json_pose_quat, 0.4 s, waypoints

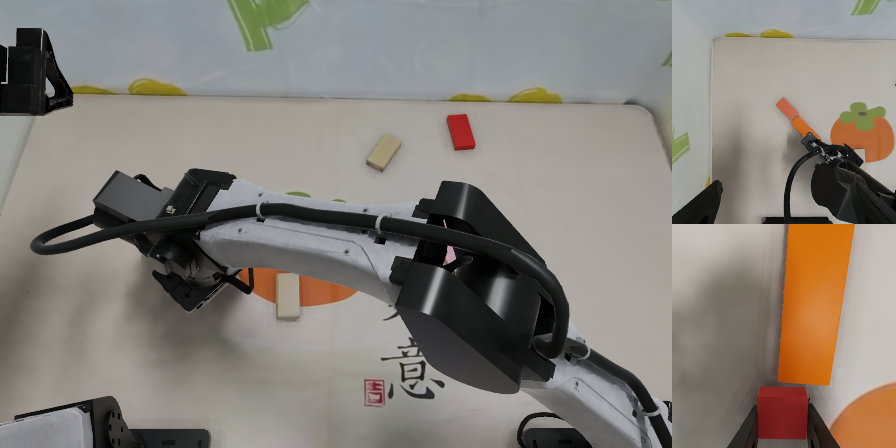R 221 209 15, 15 19 -97, 74 -67 -1, 31. L 275 319 310, 43 -3 -90, -2 -100 2, 92. Camera -3 45 619, 45 -1 -89, 0 -100 2
{"right": {"position": [0.221, 0.209, 0.015], "rotation": [0.056, -0.908, -0.400, -0.109], "gripper": 0.031}, "left": {"position": [0.275, 0.319, 0.310], "rotation": [0.014, 0.975, -0.008, 0.221], "gripper": 0.092}}

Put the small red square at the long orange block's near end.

{"right": {"position": [0.230, 0.207, 0.015], "rotation": [0.051, -0.912, -0.389, -0.118], "gripper": 0.000}}
